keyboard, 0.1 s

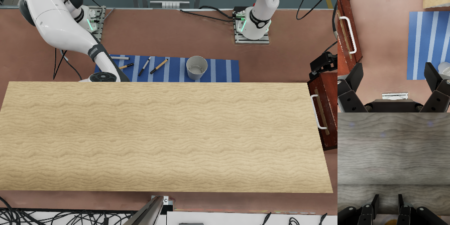R -175 737 29, 0 74 -67, -100 1 1, 36. L 477 554 301, -1 100 -4, -100 0 7, 88. Camera 1034, -1 95 32, 100 1 0

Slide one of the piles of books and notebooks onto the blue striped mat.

-
